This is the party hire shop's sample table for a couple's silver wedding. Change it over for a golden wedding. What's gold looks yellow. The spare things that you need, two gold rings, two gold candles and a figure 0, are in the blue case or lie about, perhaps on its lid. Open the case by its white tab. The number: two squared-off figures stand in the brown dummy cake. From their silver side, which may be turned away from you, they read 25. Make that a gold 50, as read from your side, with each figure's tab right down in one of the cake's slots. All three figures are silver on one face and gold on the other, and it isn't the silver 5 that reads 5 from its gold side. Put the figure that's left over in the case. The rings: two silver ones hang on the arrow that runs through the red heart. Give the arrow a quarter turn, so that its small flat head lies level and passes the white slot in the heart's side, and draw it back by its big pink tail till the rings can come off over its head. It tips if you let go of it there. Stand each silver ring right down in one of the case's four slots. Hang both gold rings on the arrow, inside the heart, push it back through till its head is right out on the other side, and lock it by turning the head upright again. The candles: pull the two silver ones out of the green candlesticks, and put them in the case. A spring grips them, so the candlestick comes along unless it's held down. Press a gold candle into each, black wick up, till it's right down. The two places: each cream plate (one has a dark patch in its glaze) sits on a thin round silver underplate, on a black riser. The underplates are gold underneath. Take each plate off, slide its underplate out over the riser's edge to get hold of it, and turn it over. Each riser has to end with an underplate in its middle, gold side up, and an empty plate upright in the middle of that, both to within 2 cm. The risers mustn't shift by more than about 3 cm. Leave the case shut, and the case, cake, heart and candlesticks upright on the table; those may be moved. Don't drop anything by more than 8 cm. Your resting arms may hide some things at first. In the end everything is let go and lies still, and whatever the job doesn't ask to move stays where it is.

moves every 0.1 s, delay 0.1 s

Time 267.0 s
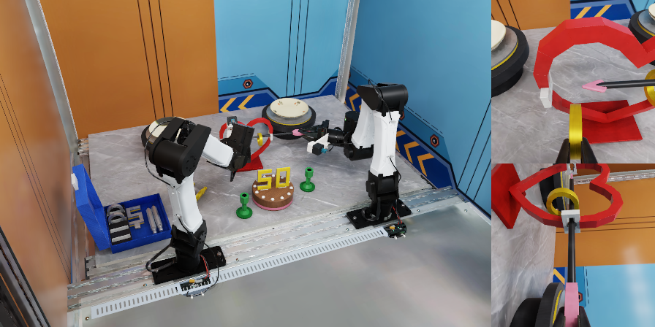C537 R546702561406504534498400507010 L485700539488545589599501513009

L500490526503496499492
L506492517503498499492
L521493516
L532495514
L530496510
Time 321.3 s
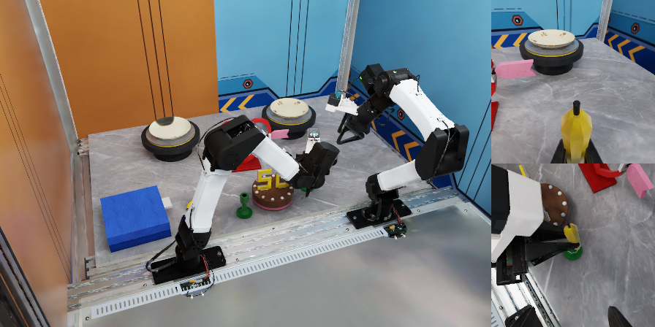C537 R570678513445582513523500597060 L550694522512524596599494489015

L501495500
L501496500
L501496500
L501496500
L501496500
L501496500
L501496500
L501496500
L501496500
L501497500
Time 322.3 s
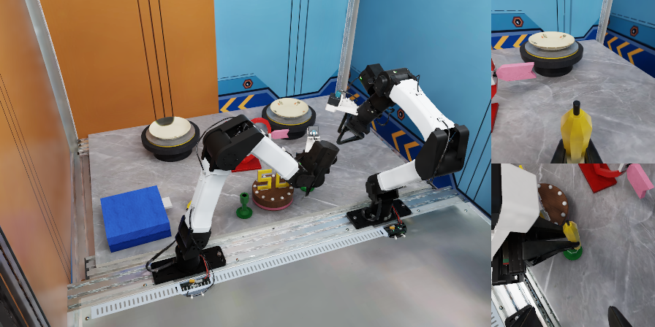C537 R570678513445582513523500597060 L550693522512524596599494489015

L501498501
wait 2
L499501498500501500490
L498504497499501501490
L498506497
L498508498
L498513498498500503490
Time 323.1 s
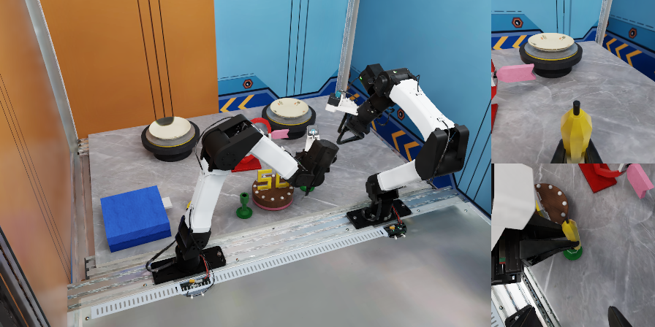C537 R570678513445582513523500597060 L550692521513524596599493489015

L499517499498500504490
L499519499498500505490
L499522500498500505490
L500525499497500507490
L500529499496501508490
L500532498495501509490
L500532499495501509490
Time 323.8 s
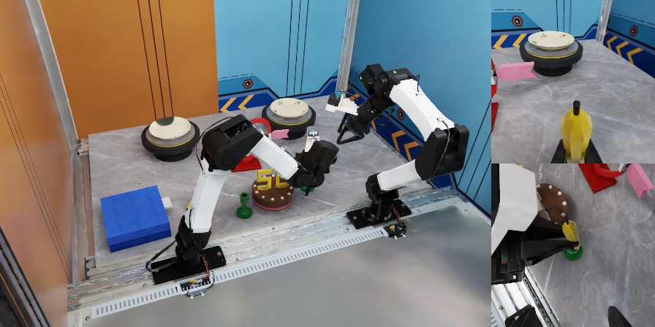C537 R570678513445582513523500597060 L550694521512525596599495489015

L500532498495502509490
L500531499495502509490
L501532498495502509490
L501533498495502509490
L501533498495502509490
L500533498495502509490
L501533498495502509490
L500533498495502509490
L500533498495502509490
L500533498495502509490
L500533498495502509490
L500533498495502509490
